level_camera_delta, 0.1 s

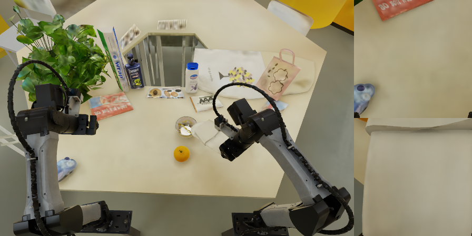R 198 727 325, -14 98 11, 77 3 64, 82. L -335 637 376, 1 89 46, 100 0 -3, 93. Camera 945, -1 84 54, 100 1 0

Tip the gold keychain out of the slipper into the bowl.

R530506505520510513494 L500500500
